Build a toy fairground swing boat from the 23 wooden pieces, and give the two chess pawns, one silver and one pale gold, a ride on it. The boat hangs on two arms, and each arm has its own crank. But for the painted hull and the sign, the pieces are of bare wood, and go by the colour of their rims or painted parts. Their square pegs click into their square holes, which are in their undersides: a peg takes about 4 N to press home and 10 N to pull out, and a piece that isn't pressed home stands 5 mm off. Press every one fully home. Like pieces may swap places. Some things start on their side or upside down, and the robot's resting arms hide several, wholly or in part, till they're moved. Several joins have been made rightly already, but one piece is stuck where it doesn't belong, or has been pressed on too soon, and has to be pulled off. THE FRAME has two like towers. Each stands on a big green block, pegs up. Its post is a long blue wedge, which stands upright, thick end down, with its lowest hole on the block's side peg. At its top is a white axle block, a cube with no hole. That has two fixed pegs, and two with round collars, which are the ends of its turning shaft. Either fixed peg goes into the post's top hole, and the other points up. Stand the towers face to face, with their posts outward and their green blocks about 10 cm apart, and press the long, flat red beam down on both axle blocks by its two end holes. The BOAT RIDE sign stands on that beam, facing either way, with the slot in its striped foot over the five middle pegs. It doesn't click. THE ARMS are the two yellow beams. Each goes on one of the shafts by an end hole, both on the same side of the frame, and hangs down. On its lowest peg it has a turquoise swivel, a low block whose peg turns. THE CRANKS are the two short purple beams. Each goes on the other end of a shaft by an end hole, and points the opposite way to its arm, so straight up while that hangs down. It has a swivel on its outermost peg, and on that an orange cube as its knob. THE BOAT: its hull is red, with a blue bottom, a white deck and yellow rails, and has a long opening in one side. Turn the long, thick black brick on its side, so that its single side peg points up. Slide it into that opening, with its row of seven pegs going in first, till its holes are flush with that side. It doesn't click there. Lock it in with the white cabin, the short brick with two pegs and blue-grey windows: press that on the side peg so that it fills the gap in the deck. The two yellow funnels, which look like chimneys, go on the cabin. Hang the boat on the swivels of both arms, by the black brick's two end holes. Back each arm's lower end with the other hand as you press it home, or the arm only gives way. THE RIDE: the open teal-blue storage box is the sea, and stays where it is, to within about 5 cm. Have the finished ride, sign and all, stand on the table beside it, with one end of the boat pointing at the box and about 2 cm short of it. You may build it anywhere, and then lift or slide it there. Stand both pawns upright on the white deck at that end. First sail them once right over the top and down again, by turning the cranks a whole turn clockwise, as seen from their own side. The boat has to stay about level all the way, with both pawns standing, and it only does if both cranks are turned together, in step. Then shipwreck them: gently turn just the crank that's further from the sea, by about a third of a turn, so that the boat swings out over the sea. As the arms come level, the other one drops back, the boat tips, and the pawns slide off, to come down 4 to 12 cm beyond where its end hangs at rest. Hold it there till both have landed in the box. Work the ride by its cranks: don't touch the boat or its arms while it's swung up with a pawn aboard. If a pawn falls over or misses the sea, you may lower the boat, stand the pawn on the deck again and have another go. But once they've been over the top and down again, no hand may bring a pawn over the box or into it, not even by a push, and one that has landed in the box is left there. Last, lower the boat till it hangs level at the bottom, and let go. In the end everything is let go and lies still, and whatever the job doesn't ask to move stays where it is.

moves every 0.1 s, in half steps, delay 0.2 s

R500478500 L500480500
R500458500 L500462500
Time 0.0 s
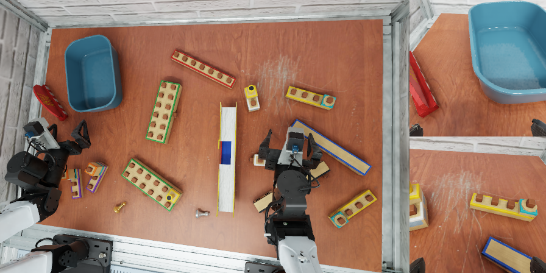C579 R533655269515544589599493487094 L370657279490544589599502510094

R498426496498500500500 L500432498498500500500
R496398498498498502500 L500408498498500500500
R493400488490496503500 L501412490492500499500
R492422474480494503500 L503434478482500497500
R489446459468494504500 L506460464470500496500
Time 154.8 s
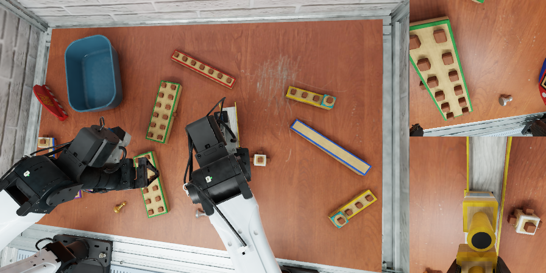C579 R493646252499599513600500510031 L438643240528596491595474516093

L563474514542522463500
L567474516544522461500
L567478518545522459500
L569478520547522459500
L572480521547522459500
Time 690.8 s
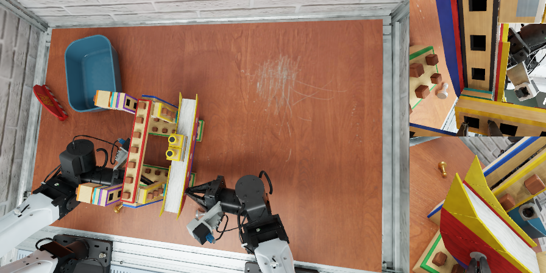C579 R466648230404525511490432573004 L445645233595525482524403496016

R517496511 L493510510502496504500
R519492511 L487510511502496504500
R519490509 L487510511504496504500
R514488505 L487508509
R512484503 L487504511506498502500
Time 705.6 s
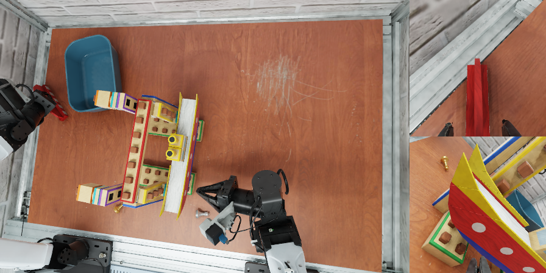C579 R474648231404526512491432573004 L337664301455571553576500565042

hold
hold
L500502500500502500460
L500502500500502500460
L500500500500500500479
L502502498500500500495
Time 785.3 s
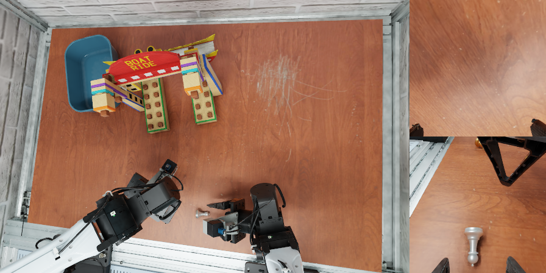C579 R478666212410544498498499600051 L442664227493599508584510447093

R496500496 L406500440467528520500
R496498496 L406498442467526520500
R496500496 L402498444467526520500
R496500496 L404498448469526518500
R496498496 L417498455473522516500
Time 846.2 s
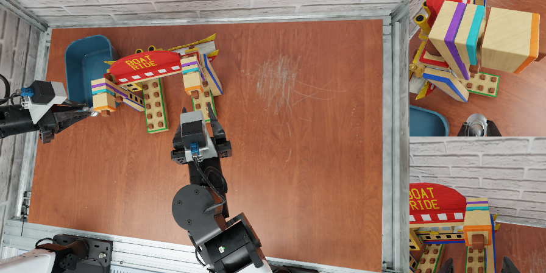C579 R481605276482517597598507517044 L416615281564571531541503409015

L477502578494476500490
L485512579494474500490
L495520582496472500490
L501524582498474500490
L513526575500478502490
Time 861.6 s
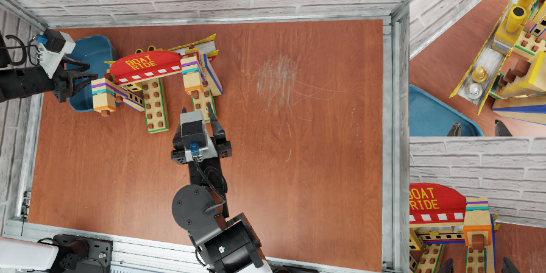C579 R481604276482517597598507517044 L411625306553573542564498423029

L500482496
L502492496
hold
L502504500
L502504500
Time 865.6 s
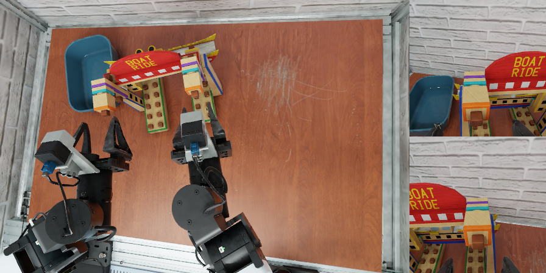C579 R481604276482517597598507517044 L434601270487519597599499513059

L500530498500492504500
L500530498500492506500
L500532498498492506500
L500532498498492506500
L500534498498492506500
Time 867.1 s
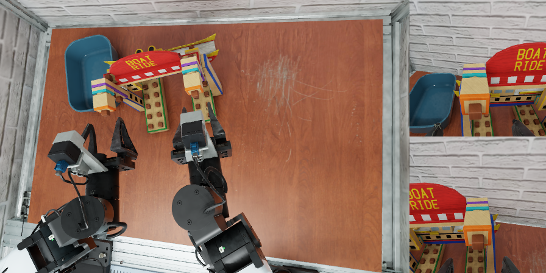C579 R481604276482517597598507517044 L435605270484519597599501516059

hold
hold
hold
R499500508500500496512 L499502508
R499502514500500494512 L497502518498500498500
R496504528497500490507 L496506532
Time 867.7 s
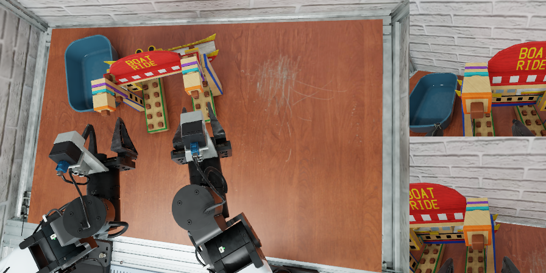C579 R481604276482517597598507517046 L434605270483518597599502517059

R495504542497500488500 L495508546
R494504536499500490500 L499504540
R494506534499498492500 L502494536
R494508532500498494500 L508484532502506494500
R494502532 L506482530502504496500
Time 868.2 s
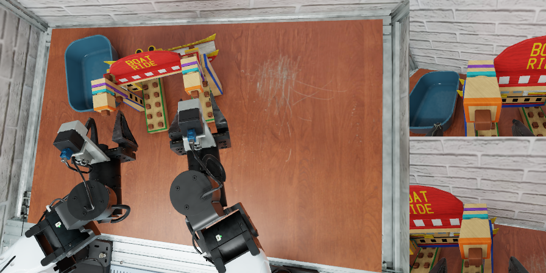C579 R481605281483518597599504516056 L432609275481520596598503519059

R492500531 L506482530
R492496527 L506484526
R492494527 L506486524
R494492526 L505484522
R496490526 L505484522
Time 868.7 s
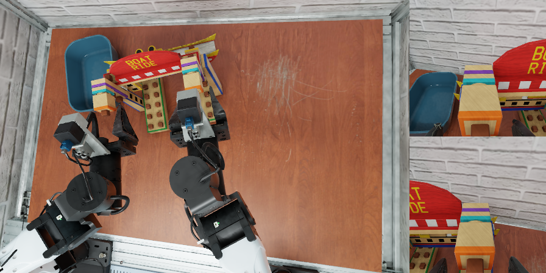C579 R480607285483520597599503517056 L432609278482521596598501518059

R496490524 L505482520
R495490520 L505482520
R495492518 L505482518
R495492516 L505482518
R497490516 L505484516
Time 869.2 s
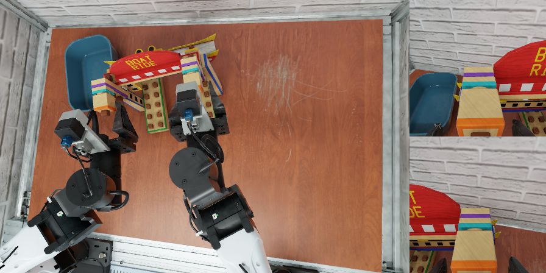C579 R480608287483520596599502517056 L432610279482521596598501518059

R497490514 L505484514
R499490512 L505484514
R497490512 L505482514
R497490512 L505484514
R497490512 L505484514
R499490512 L505484514
R497492512 L505484514
R499494510 L505482514
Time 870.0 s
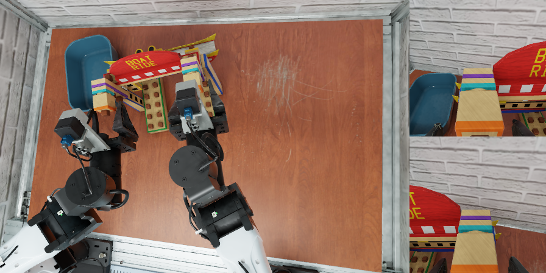C579 R479608288483520596599503517056 L432610280482521596598501518059

R499494508 L503484510
R498494506 L502490506
R498494506 L502496502
R498494506 L502496502
R498494506 L500496502
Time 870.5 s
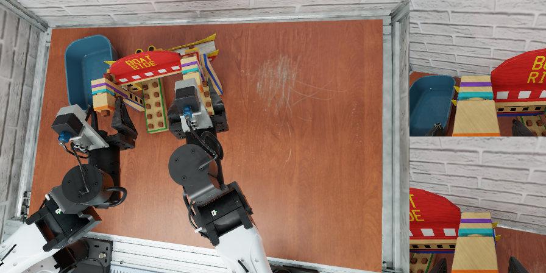C579 R479608289483519597599502517056 L433608281483520596598501517059

R498494506 L500496502
R498496506 L500496502
R500498504 L500496502
L500496502
L500496502
L500496502
L502496502
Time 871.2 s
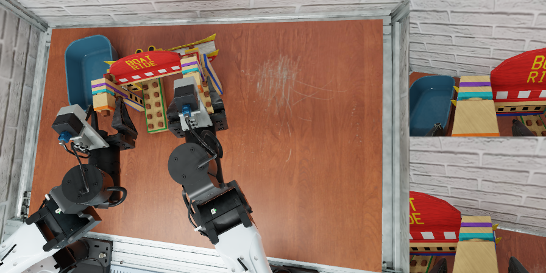C579 R479607289483518597599502517056 L433608281483520596599501517059

hold
hold
hold
hold
R500500500500500500460 L500502500500500500460
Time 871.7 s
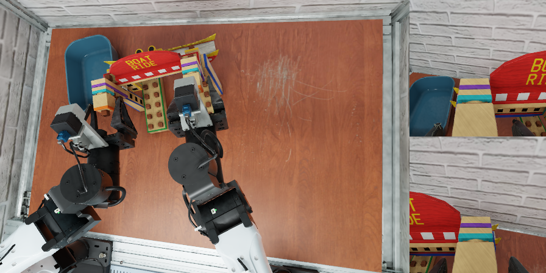C579 R479607290483518597599502517056 L433607281483520597599500517059

R500500500500500500460 L500502500500500500460
R500500500500500500462 L500502500500500500460
R500500500500500500470 L500502500500500500470
R500500500500500500470 L500502500500500500470
R500500500500500500470 L500502500500500500470
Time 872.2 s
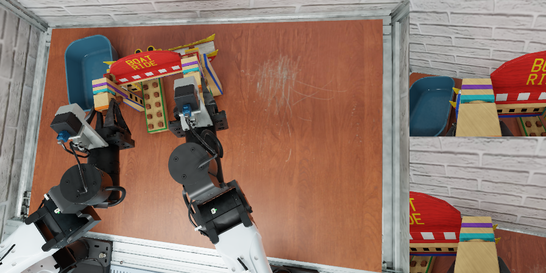C579 R479607290483518597598502517031 L433607281483520597599500517031

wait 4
R504506500498500498490 L502506500
R508514499 L506510500498500502490
R514520501494500496490 L512514501
R520526501494500496490 L518518501496502504490
R526532500492500495490 L524522502494502506490
R530538500492500495490 L528526502492502507490
R536546498492500495490 L534530502492502507490
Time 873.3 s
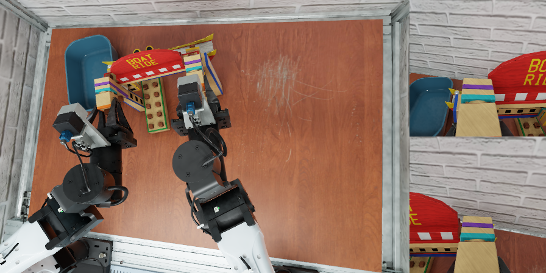C579 R481607290483518597598502517031 L434607282484519597599499517031

R540552495490498497490 L536536502492500507490
R542558495490498497490 L536542502492500507490
R542564493488498495490 L534546502492500507490
R538572492488498495490 L532552502492500505490
R533576490488498495490 L530552500494500504490
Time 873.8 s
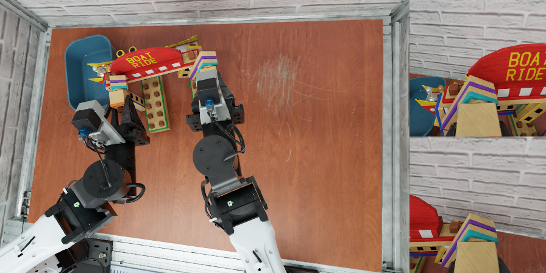C579 R487608292483517597599503517031 L440609283484519597599500516031

R527582490488498495490 L526558500494500504490
R524584492488498495490 L524560500494500504490
R518588493490500495490 L518566501492500507490
R513594491488500495490 L516570499492500507490
R505596490488498495490 L508574497492502507490
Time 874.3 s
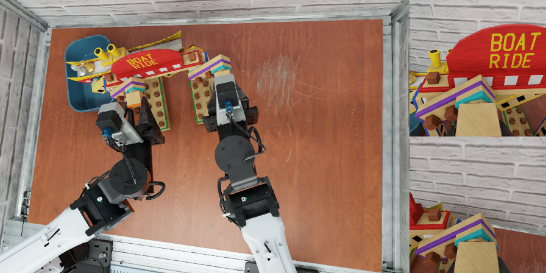C579 R493615293482517597598502517031 L447616284484519597599500517031

R501598488486498495490 L504576498492502505490
R495600486486498495490 L496578494492502505490
R489602485484498495490 L490582495492502507490
R483600483484498495490 L482584493491502509490
R481596481484500495490 L475584492491502509490
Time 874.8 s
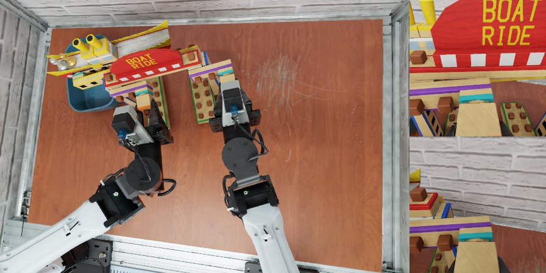C579 R495623294483515597599502516031 L448623284483518597598499517031

R471592478484498495490 L467580492491500509490
R464588476486500495490 L463576490491500509490
R460582474486500497490 L457570489491500509490
R458574475486500497490 L453566489491500509490
R456566475486498497490 L449556487493500508490
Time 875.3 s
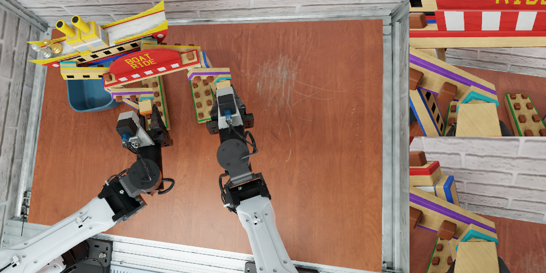C579 R491632293484516597599501516031 L445633283484519597599498516031

R454556475488500499490 L449548487493502508490
R454548477490500499490 L445540486493502510490
R452540477490500499490 L443532486491502511490
R453530481490500499490 L441522486491502511490
R455526481490502499490 L441516486491502509490
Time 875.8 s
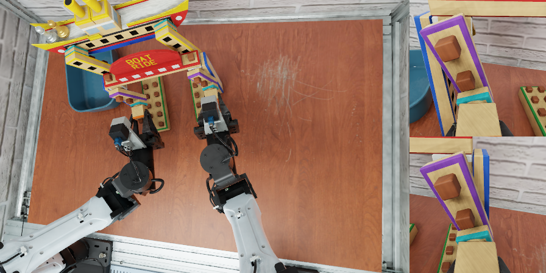C579 R483639291483518597598500518031 L436639282483518597598498518031

R453520481490502501490 L441510486491502509490
R453514483490502501490 L441504486493502508490
R457506483492502499490 L445496486493502508490
R461502484492502499490 L447490487492500507490
R465496486492504499490 L453482489492500507490
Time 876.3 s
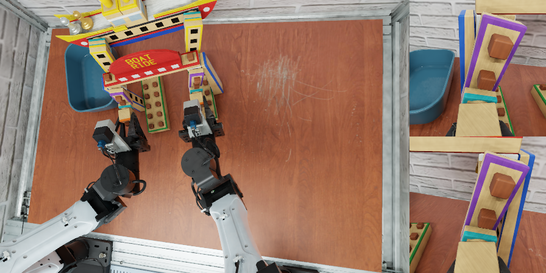C579 R475638289482518597598500518031 L428639280484520597599499517031

R469492486490504499490 L457478489492502507490
R475490486488504497490 L463476488492502507490
R481490483488504495490 L469474488492502507490
R487486485486502495490 L477470487492502507490
R491484485488502495490 L481468489492502507490
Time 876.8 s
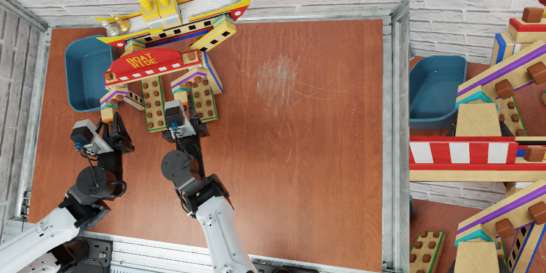C579 R466632289482516597598501518031 L419632279482520596598500518031

R497480486488502495490 L487464491492502507490
R501480488488502493490 L495464492492502507490
R507480490486502493490 L502464494492502507490
R511478489486502493490 L506464496492502507490
R517476491488502495490 L514468495492504507490
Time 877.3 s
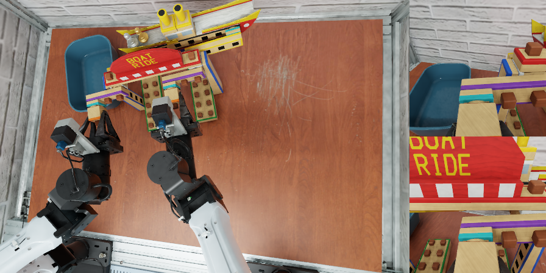C579 R463624288482516597598501518031 L417623279482519597598500518031

R521476491488500495490 L520466495492504507490
R525484490488500495490 L524470496492502507490
R530488492486500495490 L528476496492502507490
R534492492486498493490 L532482496492502505490
R536498494486496493490 L536490498490502507490
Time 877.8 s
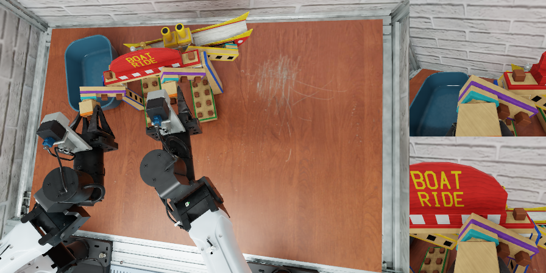C579 R465615288483515597599502517031 L419615280482519597598500519031

R538502496488496495490 L538494500492502505490
R536504496488496495490 L536498500492500505490
R526510492488496495490 L524504498492500503490
R522512493490496495490 L522506499494500502490
R520512493492496495490 L518508497
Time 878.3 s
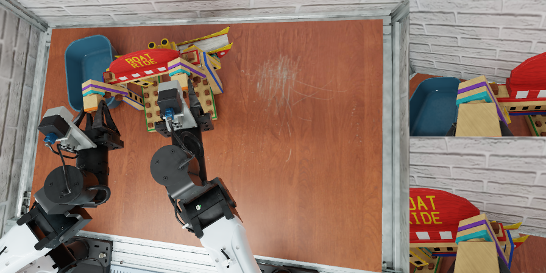C579 R472608290484516597599503516031 L426609281484519597599500517031

R520510493492496495490 L518506497
R522508493494498496490 L518506497
R521506491494498496490 L518504497496500500490
R519506491496498496490 L516504497
R519504491 L516502497
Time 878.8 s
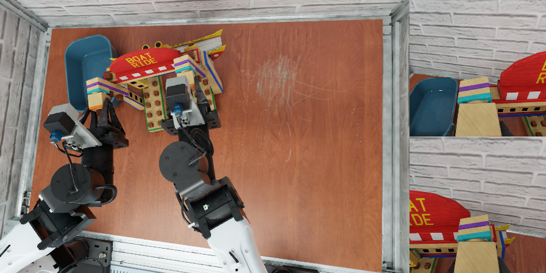C579 R476607291483517597599502517031 L430608282484519597599501516031

R519502491498498498490 L514500497498498500490
R515502489 L512502495
R511504487 L508502495
R509504485 L506502496
R509504485 L506502496
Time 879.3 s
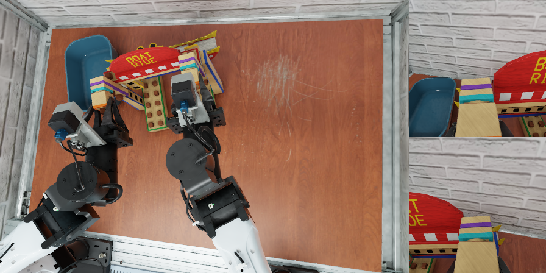C579 R478607291483517597598502517031 L431607282483519597599501517031

R509504485 L506502496
R509504487 L504502496
R509504487 L506502496
R507502490 L504502496
R507502490 L504502496
R507502490 L502502496
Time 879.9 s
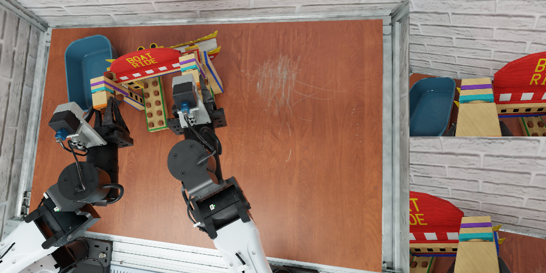C579 R478607291482517597598502518031 L432607282483519597599500517031

R507502492 L504502496
R507502492 L502502496
R507502492 L502502496
R507500492 L502502496
R507502492 L502502496
R507502492 L502502496
R505502492 L502502496
R505500492 L502502496
R507502492 L502502496
R507502492
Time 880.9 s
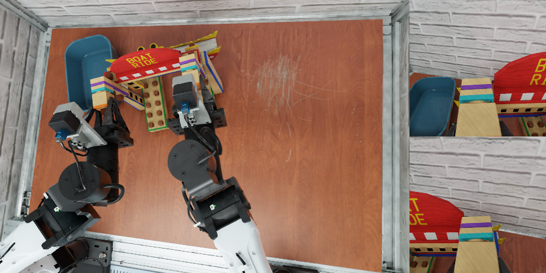C579 R478607291482517597598502518031 L432607282483520596598500518031

R507500492
R505500492
R505502492
R507500492
R505500492
R508502493 L504500500
R510502497 L506502502
R512502497 L508502501
R514502497 L508500501
R514502497 L510500503
